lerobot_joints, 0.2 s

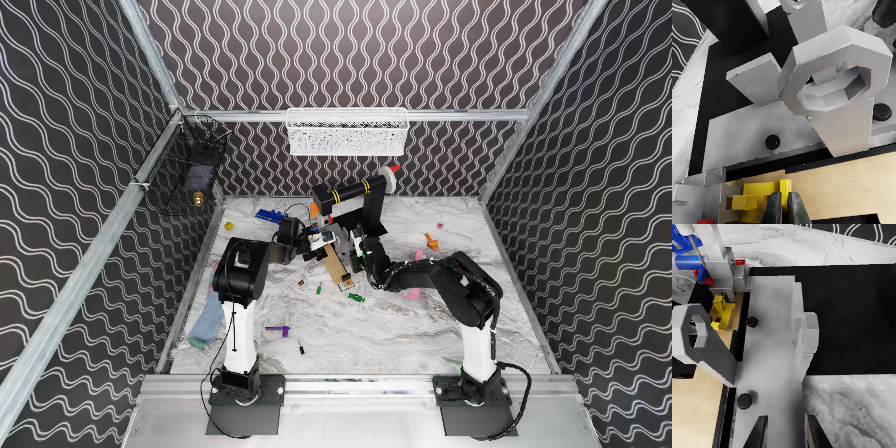R joints 39 117 61 22 11 8, 428 -3 57, 75 35 -55, 42 -91 -1, 22. L joints -12 121 65 14 34 57, 474 111 40, 49 -67 -56, -86 -28 -42, 6. Camera -125 62 900, 63 0 -78, 0 -100 0
{"right_j1.pos": 38.8, "right_j2.pos": 117.2, "right_j3.pos": 60.7, "right_j4.pos": 22.1, "right_j5.pos": 11.4, "right_j6.pos": 8.4, "right_grip.pos": 24, "left_j1.pos": -11.6, "left_j2.pos": 121.4, "left_j3.pos": 65.5, "left_j4.pos": 13.8, "left_j5.pos": 34.5, "left_j6.pos": 57.4, "left_grip.pos": 6}

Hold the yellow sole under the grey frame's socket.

{"right_j1.pos": 37.5, "right_j2.pos": 116.4, "right_j3.pos": 61.9, "right_j4.pos": 26.3, "right_j5.pos": 8.9, "right_j6.pos": 5.9, "right_grip.pos": 24, "left_j1.pos": -11.6, "left_j2.pos": 121.4, "left_j3.pos": 65.5, "left_j4.pos": 13.8, "left_j5.pos": 34.5, "left_j6.pos": 57.4, "left_grip.pos": 0}
